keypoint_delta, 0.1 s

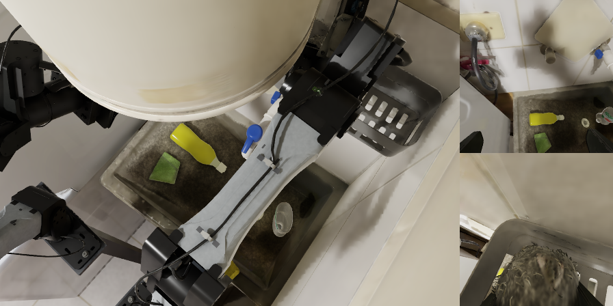R 147 572 358, 7 66 75, 96 16 -23, 57. L -212 641 359, 56 55 62, 74 1 -68, 92. Camera 1124, 0 95 32, 100 0 0

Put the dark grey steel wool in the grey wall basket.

R497502499505502498496502498 L500500500
